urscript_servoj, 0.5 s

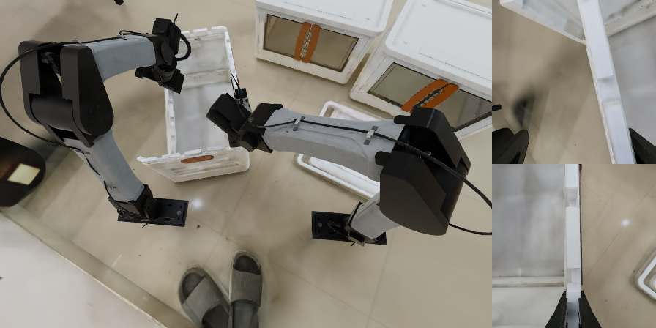R joints 60 105 72 -35 21 42, 258 29 278, 49 12 -86, 24 -97 0, 11. L joints -6 115 81 -37 -34 5, 443 350 266, 32 53 -78, 0 -83 -56, 92. Camera -18 -13 821, 30 5 -95, 8 -100 -3
servoj([1.0536, 1.8364, 1.2602, -0.6098, 0.3743, 0.7351]) # right
rq_move(226) # right
servoj([-0.1040, 2.0156, 1.4094, -0.6498, -0.5998, 0.0948]) # left
rq_move(0) # left

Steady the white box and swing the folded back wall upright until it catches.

servoj([1.0375, 1.8554, 1.2542, -0.6371, 0.4166, 0.8000]) # right
rq_move(255) # right
servoj([-0.0077, 1.8122, 1.2079, -0.7129, -0.5254, 0.0624]) # left
